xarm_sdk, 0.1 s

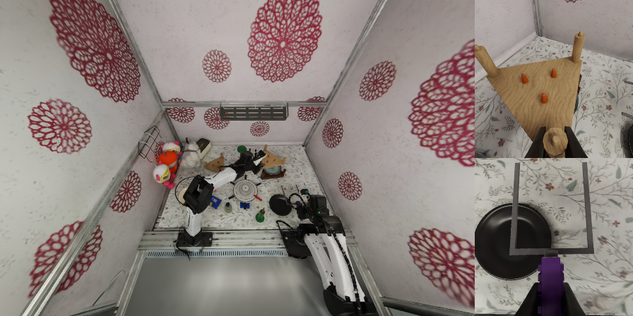R 135 -304 119, 54 1 -84, 3 -100 1, 21. L 399 -109 195, 45 -79 -42, -87 -48 -2, 18. Camera -129 58 897, 64 0 -77, -1 -100 -1
right.set_servo_cartesian([134.5, -303.8, 119.5, 179.3, -32.7, 2.4])
right.set_gripper_position(192)
left.set_servo_cartesian([398.9, -109.0, 195.2, -177.6, -65.1, -63.2])
left.set_gripper_position(169)

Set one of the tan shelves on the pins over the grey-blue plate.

right.set_servo_cartesian([131.5, -305.5, 132.0, 180.3, -34.2, 8.5])
right.set_gripper_position(78)
left.set_servo_cartesian([406.1, -138.4, 159.9, -177.8, -66.9, -69.7])
left.set_gripper_position(48)
